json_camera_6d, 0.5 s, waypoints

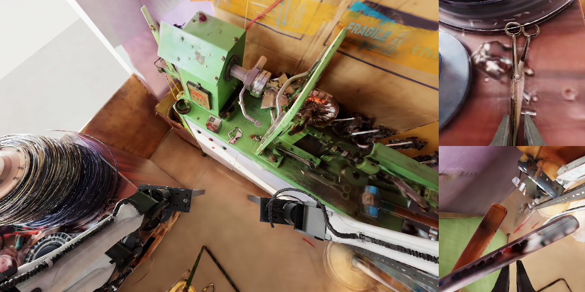R 734 302 399, 44 18 88, 19 94 -29, 8. L -383 313 607, -56 -11 82, 55 -79 27, 17. Camera 666, -5 -29 -96
{"right": {"position": [0.734, 0.302, 0.399], "rotation": [0.876, -0.297, -0.380, 0.193, 0.938, -0.290], "gripper": 0.008}, "left": {"position": [-0.383, 0.313, 0.607], "rotation": [-0.619, -0.600, -0.506, 0.548, -0.792, 0.269], "gripper": 0.017}}

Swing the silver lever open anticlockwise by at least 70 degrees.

{"right": {"position": [0.733, 0.305, 0.401], "rotation": [0.878, -0.293, -0.379, 0.189, 0.938, -0.289], "gripper": 0.008}, "left": {"position": [-0.377, 0.294, 0.608], "rotation": [-0.620, -0.559, -0.551, 0.545, -0.812, 0.210], "gripper": 0.011}}
